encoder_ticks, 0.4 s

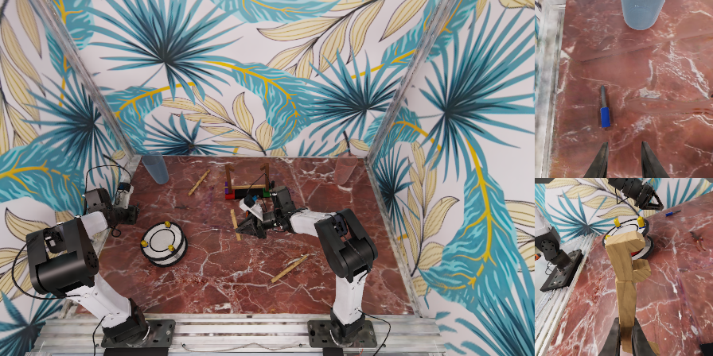R joints 27 110 58 7 -65 -20, 298 20 120, -15 94 -30, 93 3 -36, 11. L joints 25 101 53 -5 18 23, 401 439 62, 64 -2 -77, -6 -100 -3, 29. Camera -110 -60 911, 63 -2 -78, 0 -100 2
2357,3299,2712,2131,1313,1819,11,2334,3192,2651,1988,2247,2315,29

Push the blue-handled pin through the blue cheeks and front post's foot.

2357,3299,2712,2131,1313,1819,0,2342,3238,2637,2110,2224,2238,30
